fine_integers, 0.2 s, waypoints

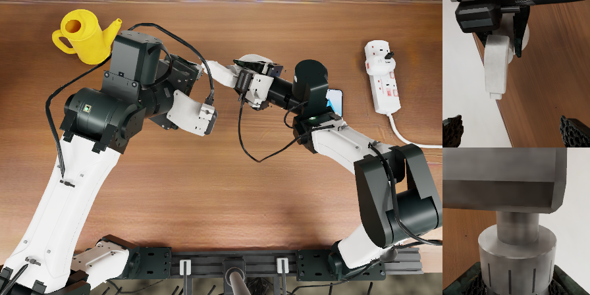R 412 -2 192, 52 83 -20, 72 -30 62, 37. L 312 90 310, 51 -45 -74, -65 37 -67, 67. Camera 4 33 929, 30 0 -95, 0 -100 0
41168,-245,19171,-15053,-17167,-18468,3677,31176,9039,31042,-13060,23852,-9982,6684

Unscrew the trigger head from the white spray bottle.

39506,886,21032,-13693,-17696,-18810,0,31342,8004,32236,-11783,24233,-10291,6584
